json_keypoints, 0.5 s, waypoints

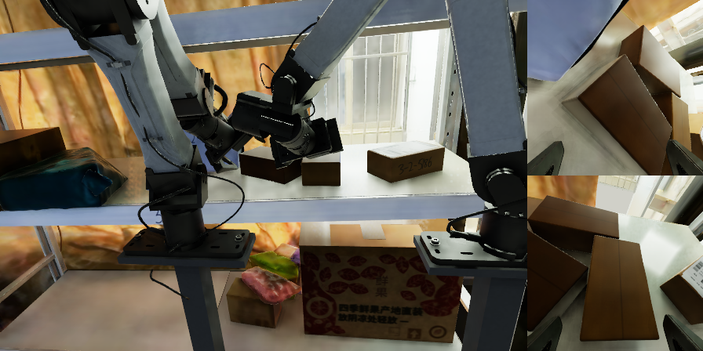R 253 34 84, 86 -19 -48, -6 -96 27, 92. L 296 189 72, 71 -37 -60, 14 -76 64, 92. Camera -414 5 278, 92 20 -34, 17 -98 -9
{"right": {"points": [149.8, 56.1, 141.5, 256.3, 87.7, 69.4, 249.5, -20.2, 99.2]}, "left": {"points": [211.1, 234.0, 144.4, 303.6, 146.5, 107.9, 287.8, 231.6, 36.5]}}

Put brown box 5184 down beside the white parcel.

{"right": {"points": [153.2, 34.8, 120.8, 258.5, 66.5, 47.0, 252.7, -41.2, 77.7]}, "left": {"points": [211.1, 234.1, 144.4, 303.5, 146.4, 108.0, 287.9, 231.5, 36.5]}}
